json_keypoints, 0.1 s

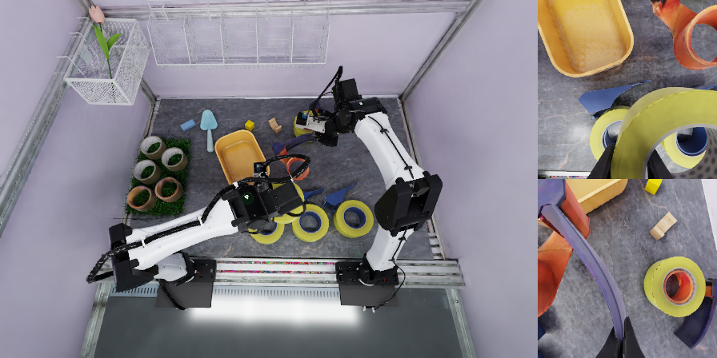R 436 -130 169, 25 43 -87, 96 -19 18, 3. L 199 30 186, 44 -4 -90, 7 -99 8, 28. Camera 0 0 851, 38 3 -93, 2 -100 -3
{"right": {"points": [406.1, -181.1, 273.8, 424.6, -127.7, 167.3, 446.7, -132.2, 171.4]}, "left": {"points": [146.4, 35.3, 294.4, 200.5, 6.4, 188.4, 197.0, 54.5, 184.6]}}

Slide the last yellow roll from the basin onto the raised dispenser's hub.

{"right": {"points": [406.1, -181.3, 273.8, 426.0, -128.0, 167.7, 445.3, -131.8, 171.2]}, "left": {"points": [142.6, 21.4, 312.9, 203.4, 3.1, 210.6, 200.3, 22.6, 207.3]}}
